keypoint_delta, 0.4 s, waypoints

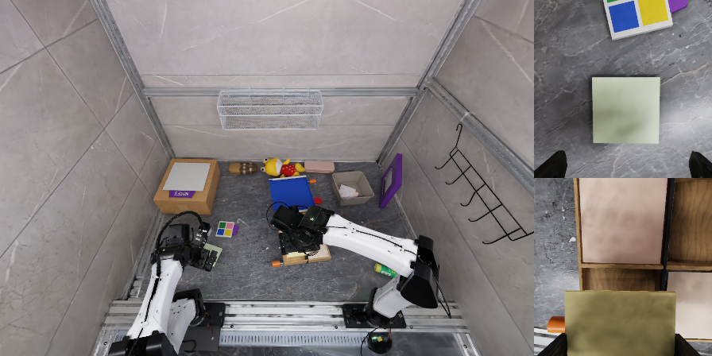R 97 724 307, -4 98 22, 99 1 15, 75. L -248 819 310, 12 93 36, 95 0 -32, 93. Camera 892, 0 76 65, 100 0 0

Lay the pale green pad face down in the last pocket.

R498532508543502495464501482 L504548518504500499495501501
